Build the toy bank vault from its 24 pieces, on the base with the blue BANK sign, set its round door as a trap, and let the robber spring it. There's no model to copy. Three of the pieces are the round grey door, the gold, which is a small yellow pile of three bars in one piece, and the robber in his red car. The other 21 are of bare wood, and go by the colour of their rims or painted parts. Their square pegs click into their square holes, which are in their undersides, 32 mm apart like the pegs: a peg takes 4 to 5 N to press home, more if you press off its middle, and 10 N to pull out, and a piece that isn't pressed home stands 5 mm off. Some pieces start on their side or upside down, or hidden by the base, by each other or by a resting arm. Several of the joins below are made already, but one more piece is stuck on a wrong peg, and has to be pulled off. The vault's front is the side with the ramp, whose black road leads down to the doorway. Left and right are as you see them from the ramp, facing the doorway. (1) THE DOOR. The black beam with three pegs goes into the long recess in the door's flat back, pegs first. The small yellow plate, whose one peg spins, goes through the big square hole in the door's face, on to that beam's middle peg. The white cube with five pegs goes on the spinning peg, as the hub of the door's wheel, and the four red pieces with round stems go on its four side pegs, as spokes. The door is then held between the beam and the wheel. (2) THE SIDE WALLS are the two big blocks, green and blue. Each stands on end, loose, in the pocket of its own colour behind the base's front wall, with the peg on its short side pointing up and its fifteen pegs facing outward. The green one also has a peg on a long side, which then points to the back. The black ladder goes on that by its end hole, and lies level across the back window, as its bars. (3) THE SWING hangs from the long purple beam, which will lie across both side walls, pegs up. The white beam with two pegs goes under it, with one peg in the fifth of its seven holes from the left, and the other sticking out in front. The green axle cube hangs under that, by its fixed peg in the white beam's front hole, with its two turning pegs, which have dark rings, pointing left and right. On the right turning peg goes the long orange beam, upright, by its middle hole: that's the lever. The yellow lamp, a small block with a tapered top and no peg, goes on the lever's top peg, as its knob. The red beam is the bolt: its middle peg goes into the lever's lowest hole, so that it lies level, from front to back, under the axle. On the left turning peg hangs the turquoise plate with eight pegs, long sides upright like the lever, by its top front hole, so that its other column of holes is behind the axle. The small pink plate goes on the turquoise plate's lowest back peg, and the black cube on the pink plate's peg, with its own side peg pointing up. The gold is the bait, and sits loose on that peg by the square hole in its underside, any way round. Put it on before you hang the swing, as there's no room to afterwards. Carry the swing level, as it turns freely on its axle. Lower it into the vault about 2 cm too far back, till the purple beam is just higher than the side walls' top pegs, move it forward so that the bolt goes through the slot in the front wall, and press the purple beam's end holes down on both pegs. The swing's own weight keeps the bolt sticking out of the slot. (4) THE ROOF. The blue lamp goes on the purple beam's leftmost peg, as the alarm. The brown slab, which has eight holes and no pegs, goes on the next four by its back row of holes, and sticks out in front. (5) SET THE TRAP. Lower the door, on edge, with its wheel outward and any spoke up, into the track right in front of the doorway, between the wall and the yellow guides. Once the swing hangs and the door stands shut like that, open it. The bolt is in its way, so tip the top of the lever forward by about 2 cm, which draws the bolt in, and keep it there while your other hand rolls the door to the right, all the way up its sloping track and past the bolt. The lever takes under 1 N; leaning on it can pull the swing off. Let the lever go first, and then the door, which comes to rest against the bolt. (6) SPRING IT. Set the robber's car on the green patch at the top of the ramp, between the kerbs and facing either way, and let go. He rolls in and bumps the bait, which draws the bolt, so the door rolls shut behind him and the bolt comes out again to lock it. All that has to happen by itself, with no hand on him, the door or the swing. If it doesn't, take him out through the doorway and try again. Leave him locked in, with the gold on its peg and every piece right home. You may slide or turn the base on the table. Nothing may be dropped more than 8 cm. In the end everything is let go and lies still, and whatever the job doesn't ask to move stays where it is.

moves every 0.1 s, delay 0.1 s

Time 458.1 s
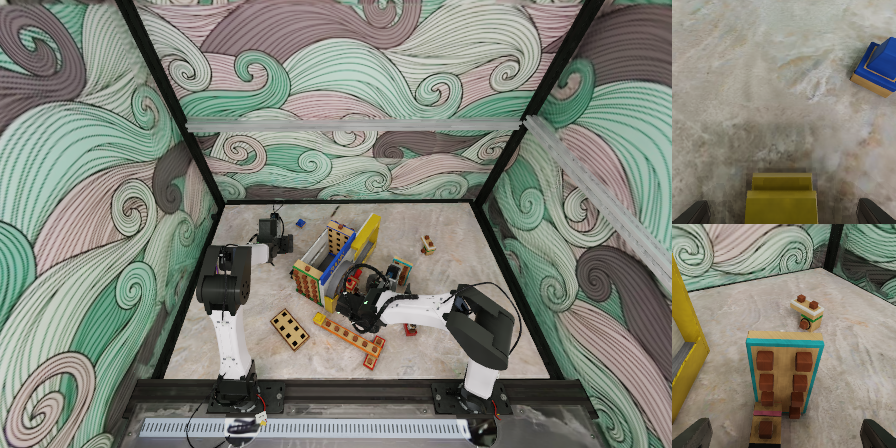C550 R547689352550527582586496449085 L443717409501571570600498500082

R499492500504500500500
R499492500504500500500
R499492500503500500500
R499492500503500500500
R499492501503500500500
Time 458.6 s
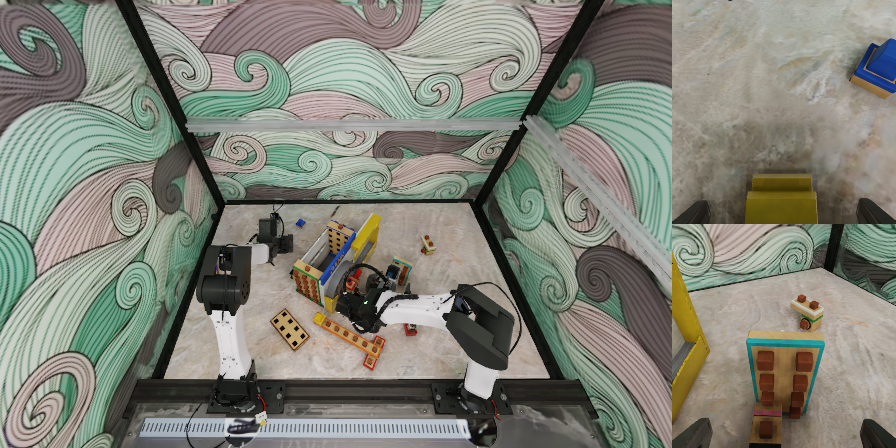C550 R547689352550527582586496449085 L443717410501571571600498500082

R499492501504500500500
R498492501504499500500
R498492501504500500500
R498492501504500500500
R499492501504500500500
R499492501503500500500 L500500500500500500460
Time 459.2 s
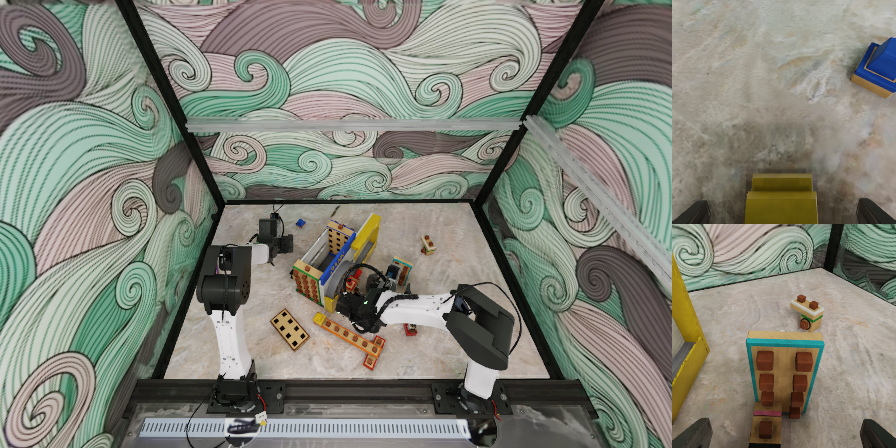C550 R547689352550527582586496449085 L443717410501571571600498500082

R498492501504499500500 L500500500500500500460
R499492501503499500500 L500500500500500500460
R498492501504500500500 L500500500500500500460
R499492500504500500500 L500500500500500500461
R500492500503500500500 L500500500500500500461
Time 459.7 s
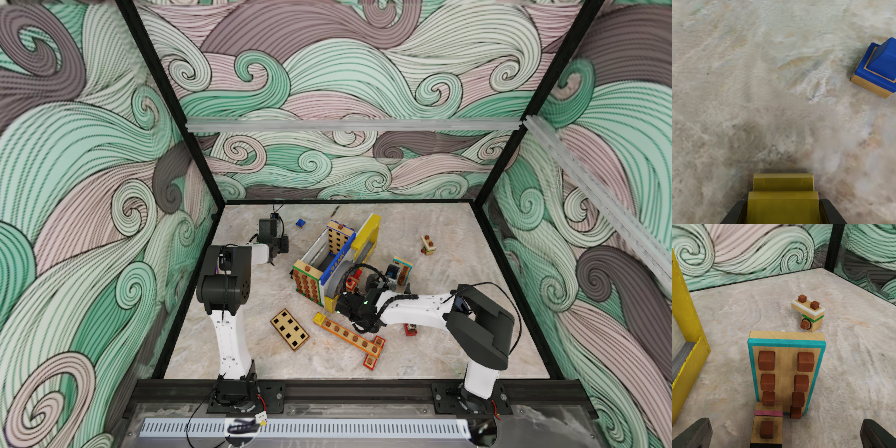C550 R547689352550527582586496449085 L443717410501571571600498500039

R499492500503500500500 L500500500500500500461
R499492500503500500500
R499492500503500500500
R499492501504500500500
R499492501504500500500
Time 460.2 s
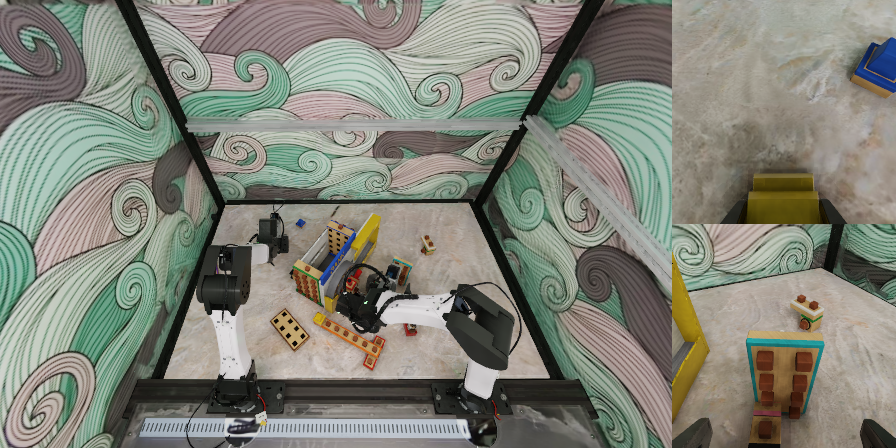C550 R547689352550527582586496449085 L443717410501571571600498500039

R498492501503500500500
R498493501503499500500
R498493501
R498494500
R499494500
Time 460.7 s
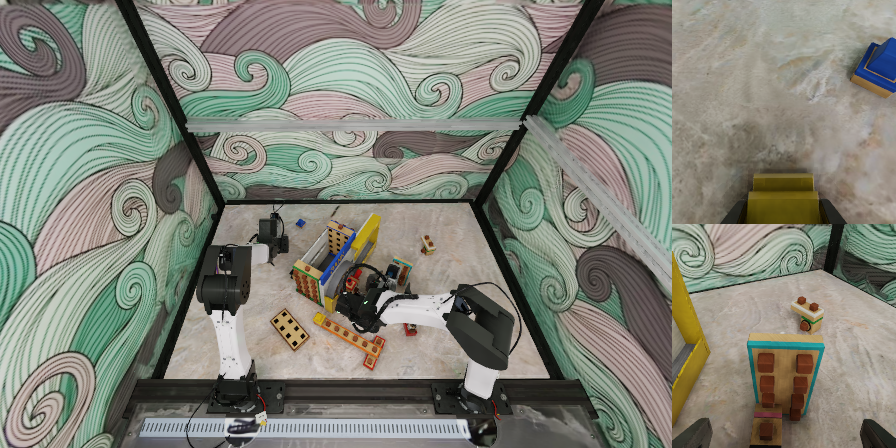C550 R547689352550527582586496449085 L443717410501571571600498500039

R499494500
R500494500
R500494500
R500494500
R500494500
R500494500
R500494500
R500495500
R500496500
